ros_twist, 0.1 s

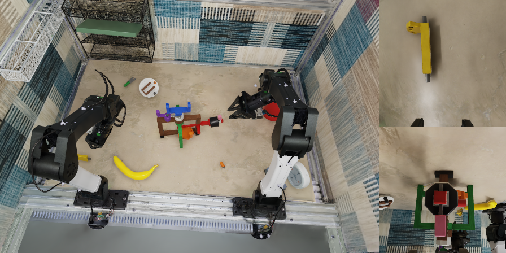R 347 -187 142, -7 72 -70, -99 -12 -2, 31. L 196 356 96, -12 48 -87, 97 -13 -21, 30. Camera -184 -28 946, 49 1 -87, 6 -100 2

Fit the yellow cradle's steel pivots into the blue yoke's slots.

right_twist: {linear: {x: 0.000, y: 0.000, z: 0.000}, angular: {x: 0.00, y: 0.00, z: 0.00}}
right_gripper: {position: 0.032}
left_twist: {linear: {x: -0.015, y: 0.018, z: -0.028}, angular: {x: 0.04, y: 0.06, z: 0.03}}
left_gripper: {position: 0.030}
